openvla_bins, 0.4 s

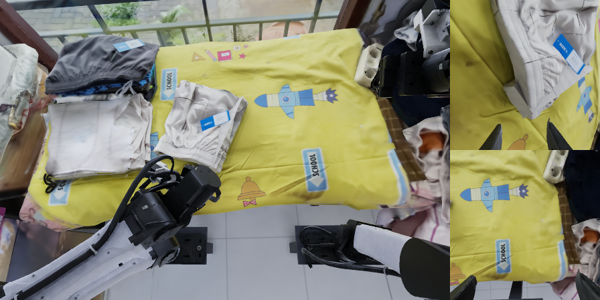R 325 -122 454, 10 -10 99, 99 0 -10, 92. L -70 65 652, 11 -32 94, 36 -87 -34, 39. Camera 724, -9 -38 -92

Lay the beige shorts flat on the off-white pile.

128 128 128 128 128 128 255 94 85 109 143 139 173 127
